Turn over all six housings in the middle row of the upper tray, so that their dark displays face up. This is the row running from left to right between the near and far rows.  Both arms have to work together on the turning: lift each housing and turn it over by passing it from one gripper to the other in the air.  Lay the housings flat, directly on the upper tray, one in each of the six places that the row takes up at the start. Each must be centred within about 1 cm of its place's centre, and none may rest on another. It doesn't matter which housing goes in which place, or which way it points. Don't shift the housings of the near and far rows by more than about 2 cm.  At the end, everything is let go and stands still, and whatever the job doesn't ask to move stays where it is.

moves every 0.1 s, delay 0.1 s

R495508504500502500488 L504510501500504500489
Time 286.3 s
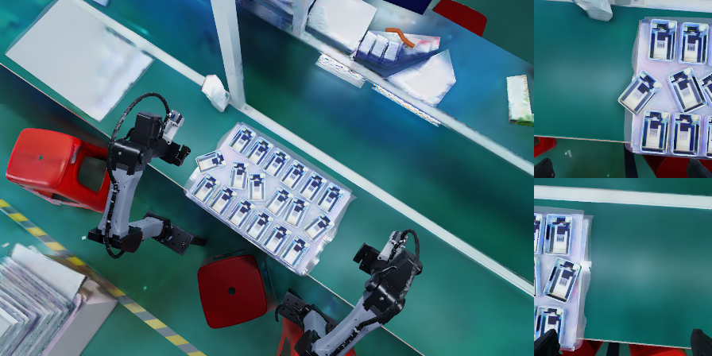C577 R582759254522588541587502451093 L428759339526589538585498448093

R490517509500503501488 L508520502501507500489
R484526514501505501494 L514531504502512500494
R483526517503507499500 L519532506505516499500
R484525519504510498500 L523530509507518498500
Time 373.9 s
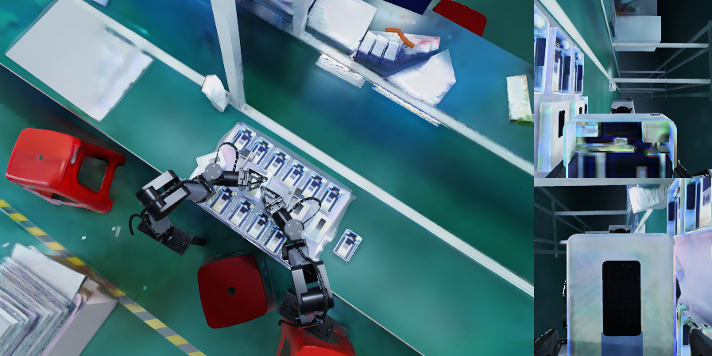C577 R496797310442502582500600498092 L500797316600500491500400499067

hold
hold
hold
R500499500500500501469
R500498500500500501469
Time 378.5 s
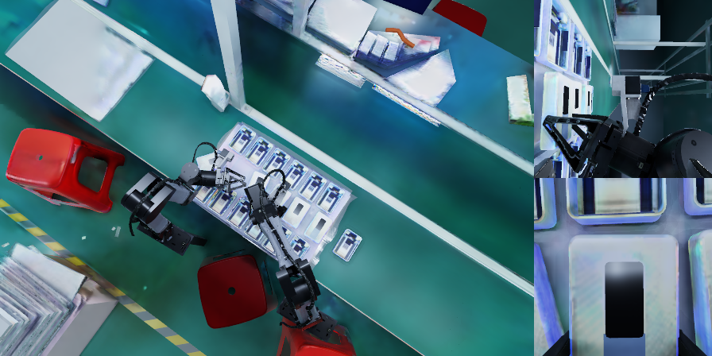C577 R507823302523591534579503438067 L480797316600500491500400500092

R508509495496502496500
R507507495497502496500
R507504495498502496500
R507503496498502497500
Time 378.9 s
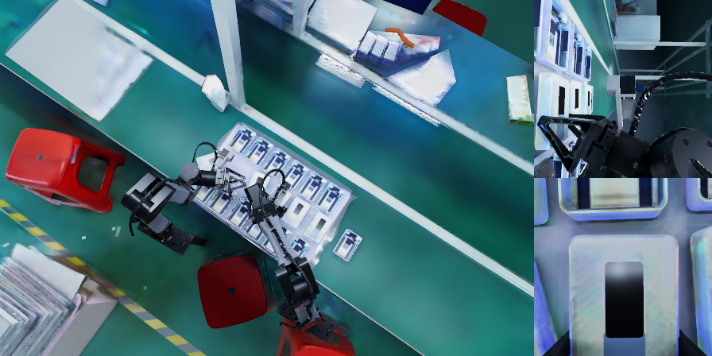C577 R508824302523592533579502438067 L480797316600500491500400500092

R507503496498502497500
R507503496498502497500
R506503496498502497500
R505502497498501498500
R504501498
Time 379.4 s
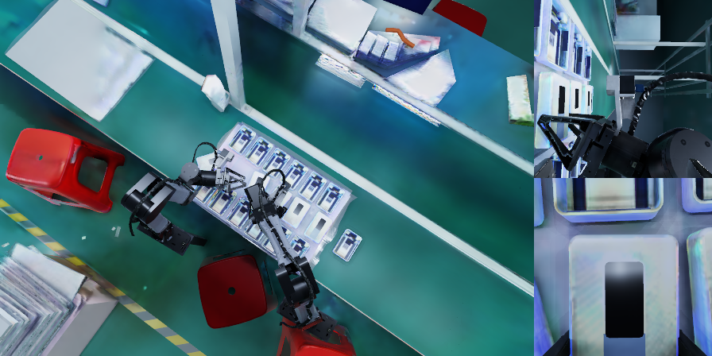C577 R508825302525591532578500438067 L480797316600500491500400500092

R502500499
hold
hold
hold
R500499501501500500514
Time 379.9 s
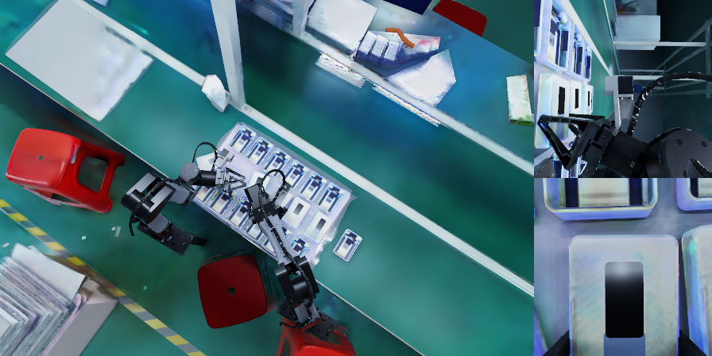C577 R509825301526591531578499438067 L480797316600500491500400500092

R500499500501500500508
R500491500503500501500
R500482500504500502500
R500474499506500503500
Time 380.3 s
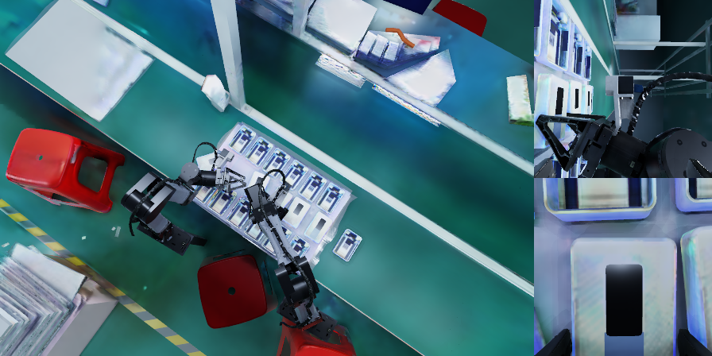C577 R509825301526591531578499438075 L480797316600500491500400500092

R501467499508500504500
R512471493507500503500
R524483486504499501500
R536493481
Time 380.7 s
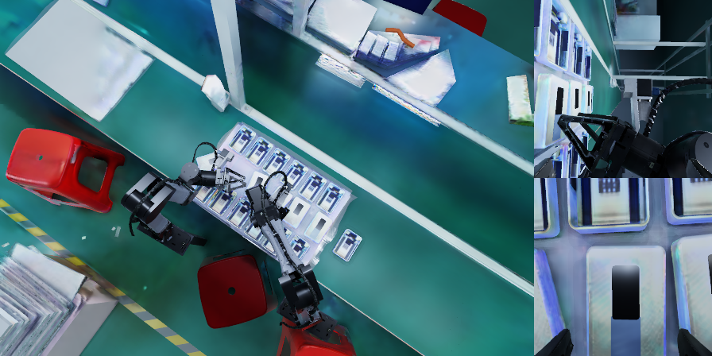C577 R510818301524590537578504437075 L480797316600500491500400500092

R541497482
R540495483502497500500
R524493490503495501500
R522493491503494502500
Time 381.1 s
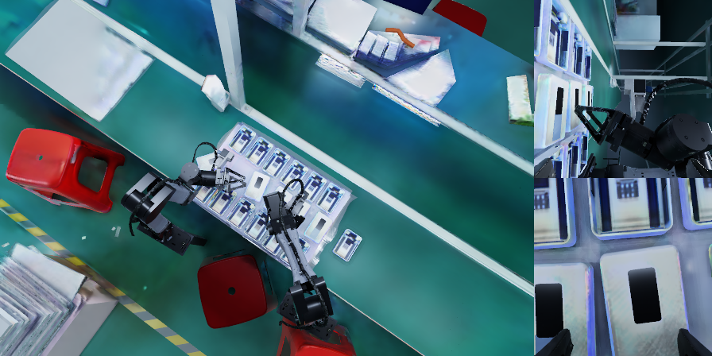C577 R525818293528590534576501435075 L480797316600500491500400500092

R524495489503494502500
R531497483502494502500
R524496488502495502500
R522495490503494502500
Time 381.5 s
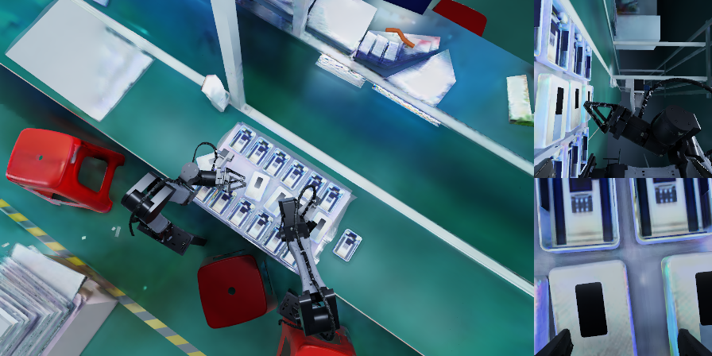C577 R535817288529589534576500436075 L480797316600500491500400500092

R523496490503493502500
R530498484502493502500
R523496489502494502500
R522496491503493502500
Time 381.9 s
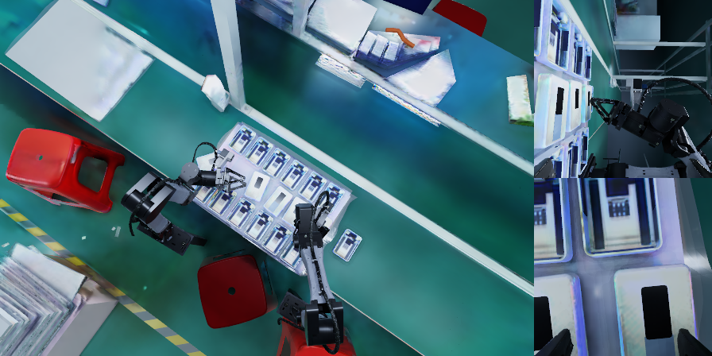C577 R546817283529589534577500436075 L480797316600500491500400500092

R523497490503492502500
R529499485503492501500
R523498490503493501500
R520497492503492501500
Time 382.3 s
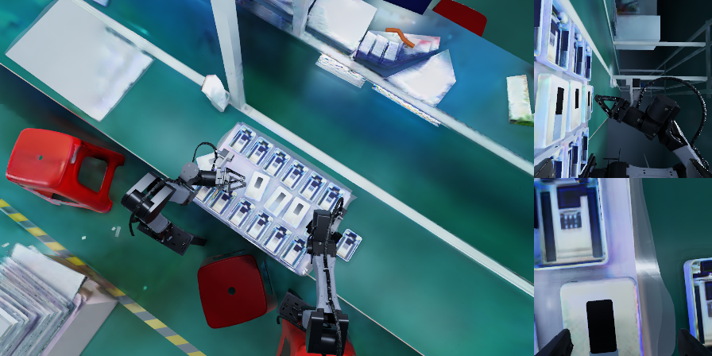C577 R557817278529589534577499436075 L480797316600500491500400500092

R523497492503492501500
R529498487504492501500
R522497491504493501500
R520497492504491501500
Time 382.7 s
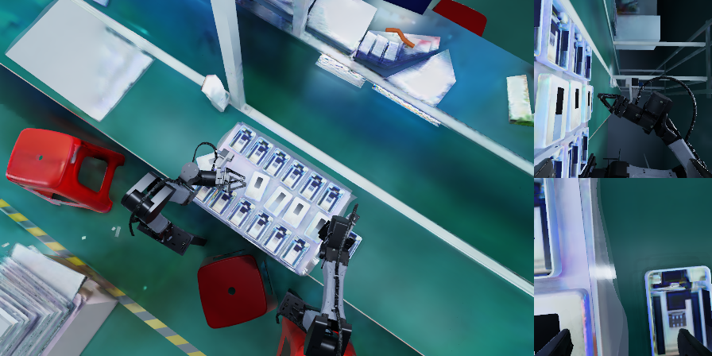C577 R568817273530590533577498436075 L480797316600500491500400500092

R521497494504491501500
R525497491504491501500
R519497494505492500500
R509503499505491500500
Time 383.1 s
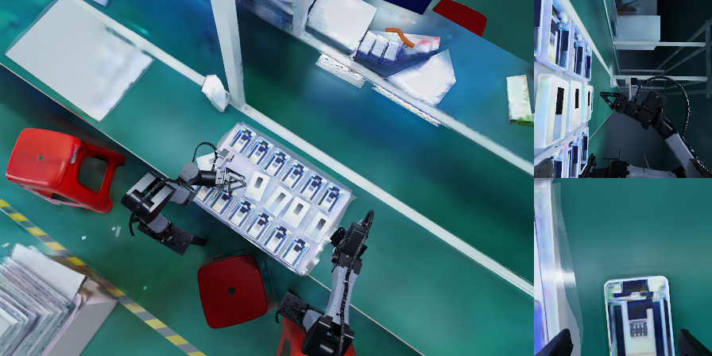C577 R578817268530590533577498437075 L480797316600500491500400500092

R504509501505491500500
R504511502505492501500
R505510503505494501500
R501510506505495501500
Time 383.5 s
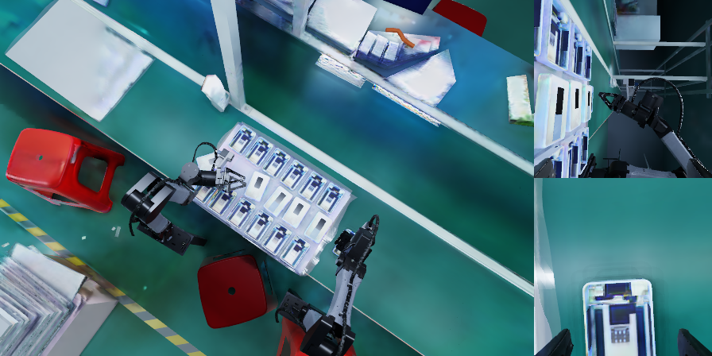C577 R581820266529589534579497439075 L480797316600500491500400500092

R497511507505495501500
R495511507504495501500
R495510507504495501500
R496510507504496501500
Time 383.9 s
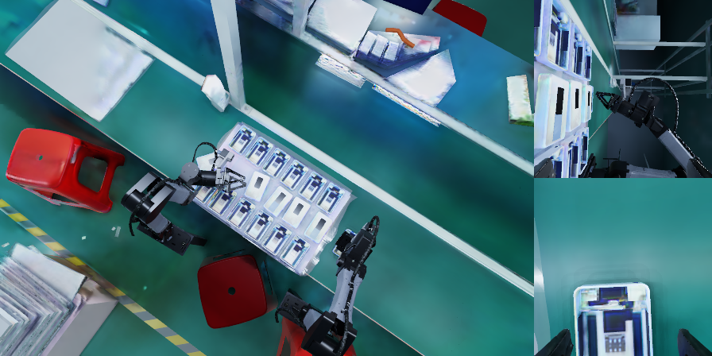C577 R582823265529589535580497440075 L480797316600500491500400500092

R495510506504496502500
R495508506504496502500
R495504506504496502500
R495502506504496501500
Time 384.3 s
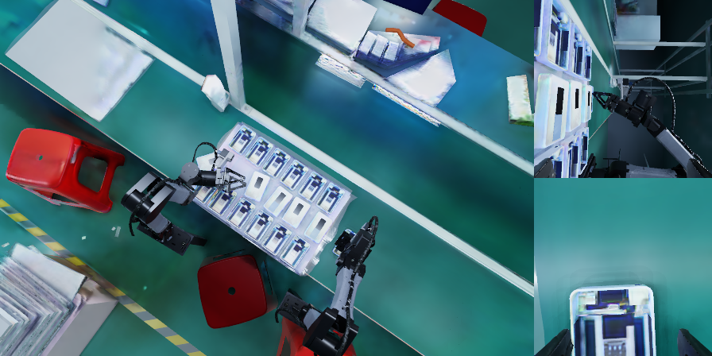C577 R582825266529589535580498440075 L480797316600500491500400500092

R495502505504496502500
R495502505504496502500
R495502504504496502500
R496501504503497501500
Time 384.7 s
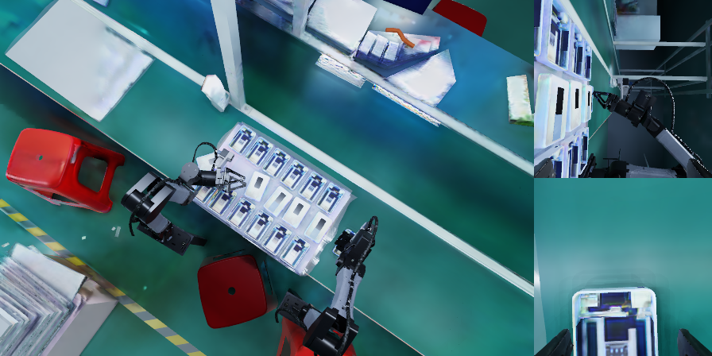C577 R582826266528589537581499441075 L480797316600500491500400500092

R497500503502498501500
R499498503
hold
hold
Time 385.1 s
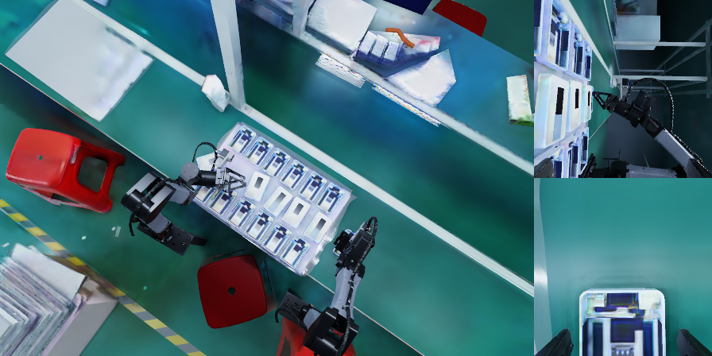C577 R581826267526588539582501443075 L480797316600500491500400500092

hold
R500505500499500500506
R500509500497500501506
R500512499496500502500
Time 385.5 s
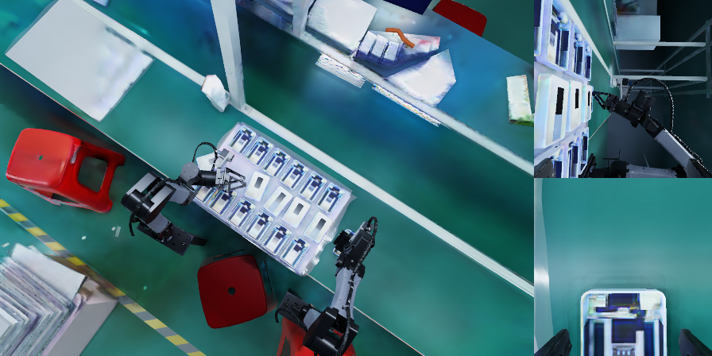C577 R581826267526588539582501443079 L480797316600500491500400500092

R500513499495500502500
R500510500496500502500
R501508501497500502500
R501507502497500501500
